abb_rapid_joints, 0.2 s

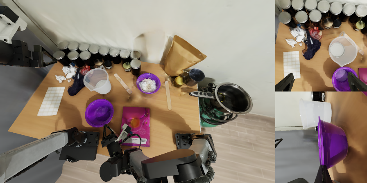R joints 102 133 60 58 69 106, 62 169 65, 85 52 -10, -9 -3 -100, 3. L joints 12 75 96 -81 5 12, 277 351 325, 51 1 -86, -3 -100 -3, 93. Camera 57 -2 572, 38 1 -92, 2 -100 0
T_ROB_R: MoveAbsJ [101.6,133.4,59.7,58.2,69.4,105.7], vmax, fine, tool0;
T_ROB_R: g_MoveTo 2.7;
T_ROB_L: MoveAbsJ [11.8,74.9,96.0,-81.0,5.3,12.3], vmax, fine, tool0;
T_ROB_L: g_MoveTo 93.2;

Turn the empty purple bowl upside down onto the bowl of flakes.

T_ROB_R: MoveAbsJ [102.0,131.3,59.6,55.9,70.4,106.1], vmax, fine, tool0;
T_ROB_R: g_MoveTo 0.0;
